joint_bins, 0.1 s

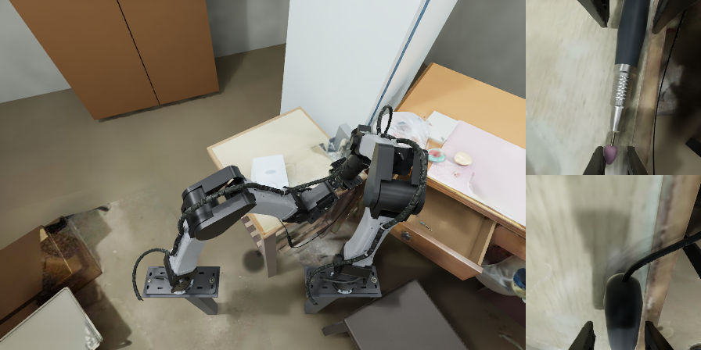R joints -11 104 63 -48 -12 48, 313 -252 21, 6 21 -98, -85 -50 -16, 39. L joints -66 115 65 -7 -22 -7, 249 -163 16, 55 -31 -78, -71 -67 -24, 19. Camera -171 6 835, 54 -1 -84, 0 -100 1

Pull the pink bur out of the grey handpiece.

128 128 128 128 128 128 108 128 128 128 128 128 128 53
